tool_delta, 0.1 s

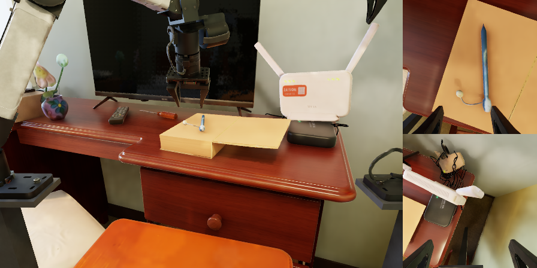R 453 -49 671, 2 87 49, 100 -1 -3, 93. L -32 154 681, 0 94 34, 100 3 -9, 59. Camera 273, 0 34 94, 100 1 0

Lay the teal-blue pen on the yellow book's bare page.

R500500500500500500501 L491458444493504508526
